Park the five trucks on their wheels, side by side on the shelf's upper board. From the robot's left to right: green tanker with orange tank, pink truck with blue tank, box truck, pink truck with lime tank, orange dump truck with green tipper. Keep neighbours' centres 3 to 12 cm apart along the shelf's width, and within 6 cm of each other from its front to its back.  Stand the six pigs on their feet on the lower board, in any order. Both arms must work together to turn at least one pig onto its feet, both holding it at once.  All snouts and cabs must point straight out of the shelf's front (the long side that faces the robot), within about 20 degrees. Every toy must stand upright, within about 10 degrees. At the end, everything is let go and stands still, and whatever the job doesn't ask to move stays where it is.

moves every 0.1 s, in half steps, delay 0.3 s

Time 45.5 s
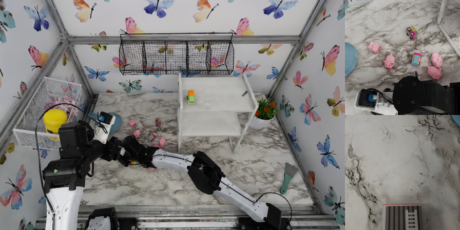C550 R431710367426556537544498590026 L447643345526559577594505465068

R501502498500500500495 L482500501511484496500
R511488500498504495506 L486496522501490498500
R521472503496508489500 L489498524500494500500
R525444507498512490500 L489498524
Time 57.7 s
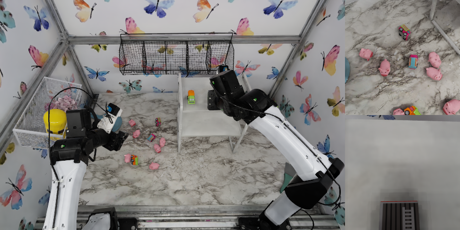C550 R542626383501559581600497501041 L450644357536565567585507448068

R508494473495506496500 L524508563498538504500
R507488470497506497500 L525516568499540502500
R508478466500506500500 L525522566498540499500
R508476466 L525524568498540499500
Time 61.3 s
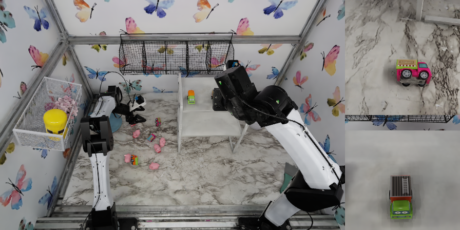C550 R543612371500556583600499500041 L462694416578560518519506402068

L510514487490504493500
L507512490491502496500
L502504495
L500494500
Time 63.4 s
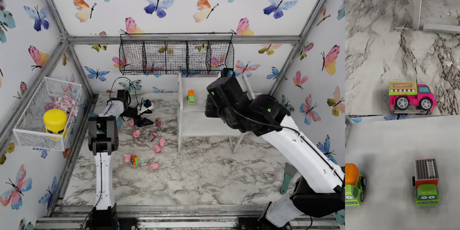C550 R535616366493555583599511501041 L473702417581557517516507401068

R482488468513508541500 L514552498490496502500
R486490468513508541500 L505544498492496503500
R487488466512508542500 L501538498492494503500
R489492465510508542500 L496538498492494503495
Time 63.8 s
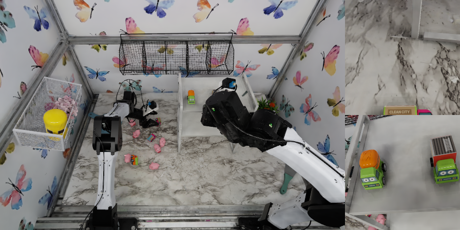C550 R531618360486550585597525501041 L479706418582556516515506401068

R491492465510508542500 L495538496492496503495
R493494466508508541500 L495536496492496503491
R493496466508506541500 L495534496492496503491
R496498465505506542500 L495532496492496503491
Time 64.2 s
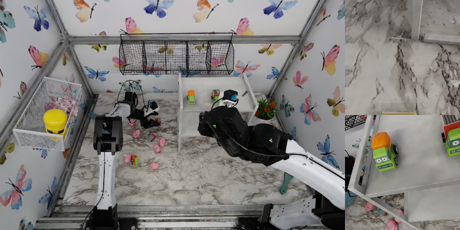C550 R528622353479546586592539502041 L480707418582555516515506401065

R498500466505506542500 L495524498494498504491
R499500467504506541500 L496512500498498504491
R499502467504506541500 L497502501501498503491
R501504468501506542500 L499496502502500501491
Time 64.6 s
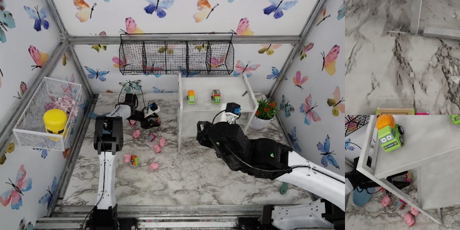C550 R525626347472542587585552502041 L480710417581556515516503401053

R501508468501504542500 L499496502502500501491
R502508470501504542500 L502470496501500498495
R502508470499504541500 L505444494500498496495
R503504473499504537500 L510416487502498495495
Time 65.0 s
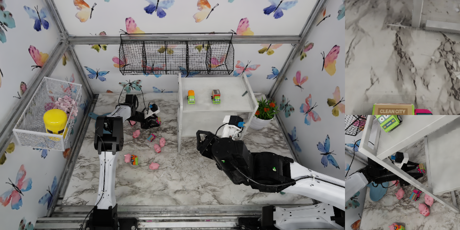C550 R524630341466538586576565502041 L480712418581557515517503401046

R504502476500504535500 L515388481506498492506
R506502481499506532500 L521368483514498489500
R507504484498506530500 L524364476515500487500
R507502484499504528500 L526370466515500485500
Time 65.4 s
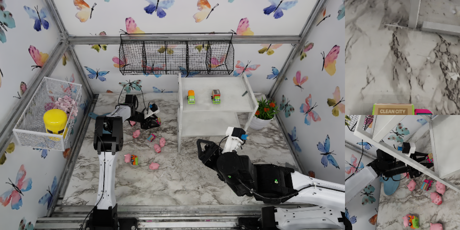C550 R524635335459534585566575501041 L480710416581557515518500402046

R508506482499504528500 L528378458514502484500
R508500488498504523500 L523400469512502483500
R508504488498502519500 L524400465514504482500
R508510486500500515500 L522404455513504482500
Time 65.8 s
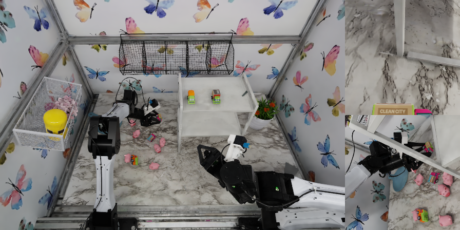C550 R524638332456531584557582500041 L482696411582555518520502402046

R511522481499498513500 L525398439511504481500
R511512485500500511500 L523404458514504482500
R508498492500502509500 L522402455516504483500
R506488501500504509500 L522410446514506482500
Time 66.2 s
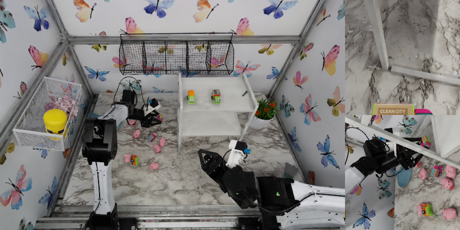C550 R524642329453530583552585499041 L484688404584552519521501402046

R506488501501504507500 L521412428513506482500
R506490501502504505500 L519418447514506482500
R506490501502504505500 L520418445514506482500
R505490502 L518422440514506482500
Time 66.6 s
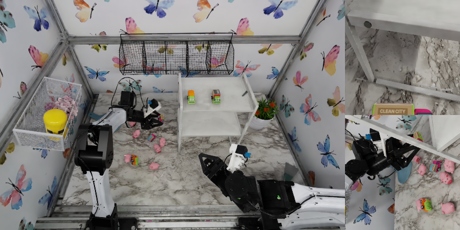C550 R525644327451530582551586499041 L486680395586548520522502402046

R504494502 L520424421513506482500
R502496501 L516428444514506482500
L520426445517506481500
L522430442518506479500
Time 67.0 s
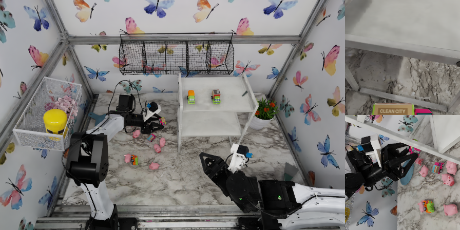C550 R525643328452528583549587499041 L488674385588543520522502402046

L522438431515506481500
L535428430517508477500
L544424434518510475500
L544436445514510478500
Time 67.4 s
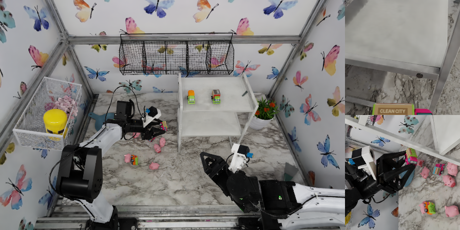C550 R526642328452528583548588499041 L490669375590538521522503402046

L550436448512512477500
L554434447511514474500
L554438447510514474500
L554432443510516472500
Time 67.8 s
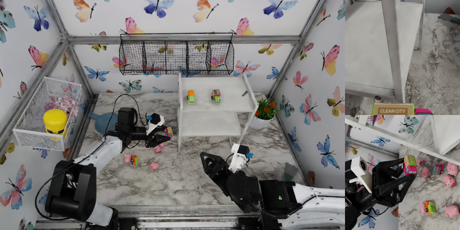C550 R526642328452528583548588499041 L497663364594530519519503402046

L550426441510516472500
L548424441510516472500
L532432457511512476500
L523438462510510478500
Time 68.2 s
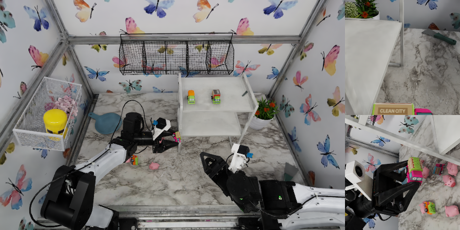C550 R526642328452528583548588499041 L505661356597522512513500401046

L516444463509510480500
L516448459510510483500
L515448461512510483500
L510452467511508485500
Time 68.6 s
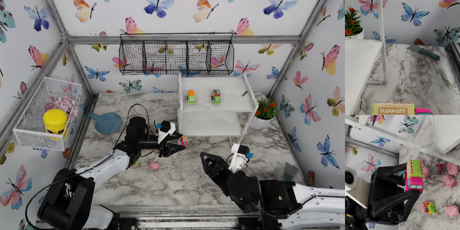C550 R526642328452528583548588499041 L512656349599513506507497400046

L508456473511508485500
L506460476510506487500
L506460476510506487500
L507460475512506488500
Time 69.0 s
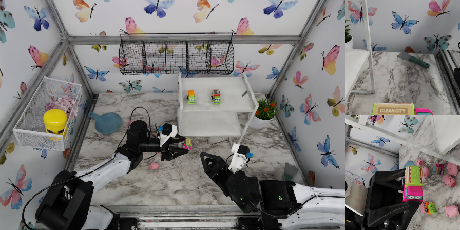C550 R526642328452528583548588499041 L514654345600510502503496400046

L506460476512506488500
L502462481511504490500
L499464488513502490500
L497468492512502492500
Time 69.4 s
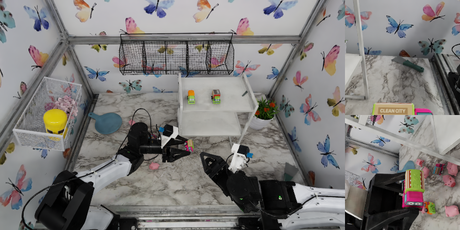C550 R526642328452528583548588499041 L516653342600507499500495400046

L497470492512502492500
L497470492512502492500
L497470492512502492500
L497474492511502494500
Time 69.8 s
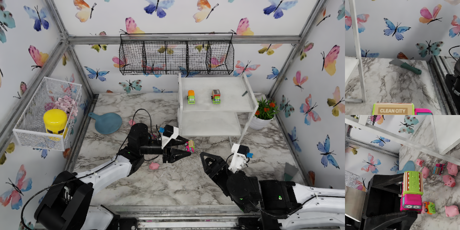C550 R526642328452528583548588499041 L516652341600506499499495400046

L499482493509502495500
L499490497
L500498500
hold
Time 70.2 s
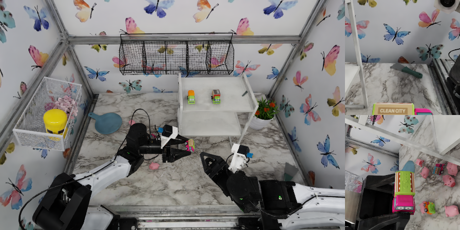C550 R526642328452528583548587499041 L515649341600503499499499400046

hold
hold
hold
R483486503504494515515
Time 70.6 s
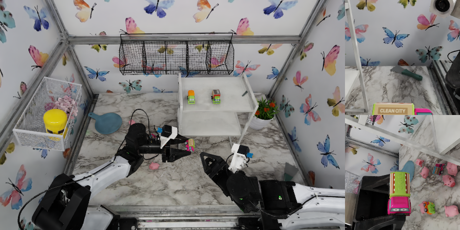C550 R526642328452528583549587499041 L515648340600502498498501400046

R465474509508488527515
R462484520509488528508
R468498532511490525500
R472508538510494517500
R473514541510494511500
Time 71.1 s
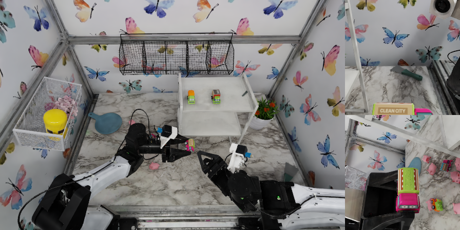C550 R523641328448524582543590501056 L515648340600502498498501400046

R479504528508494508500
R480500526506496507500
R480496524506498505500
R483502528
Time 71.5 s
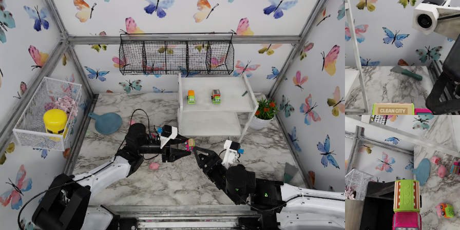C550 R520645334446519582538592504056 L515648340600502498498501400046

R487500525
R492496523
R493496521504500502500
R494498519
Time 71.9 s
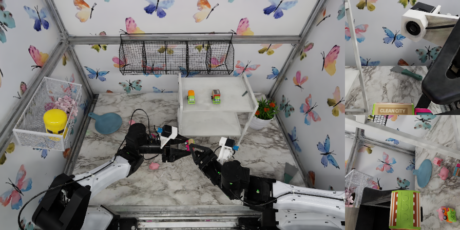C550 R517646338445518582537593505056 L515648340600502498498501400046

R494500519
R494496519504502502500
R495492517
R497490512503502503495
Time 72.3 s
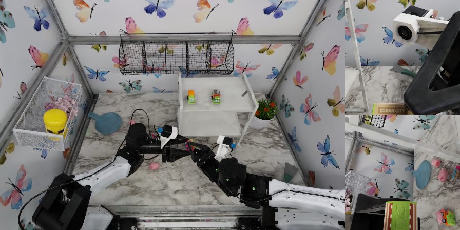C550 R516647340445519582538592504056 L515648340600502498498500400046

R500484511505502504495
R500480509505502504491
R500480509504502506491
R500480509504502506491
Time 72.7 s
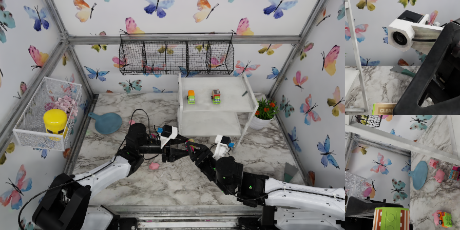C550 R515649341446520582540592504053 L515648340600502498498500400046

R499482506505502504491
R498488504503500503491
R499492502502500501491
R499498502502500501491
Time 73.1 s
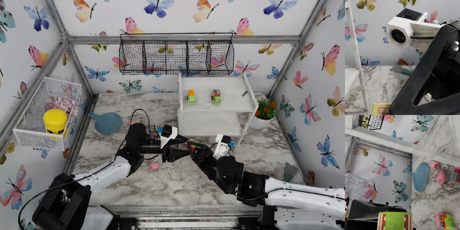C550 R516648342446519582538592504040 L515648340600503498498500400046

R500498500502500501491
R498496499501500503491
R498496499501500503491
R498496499501500503491
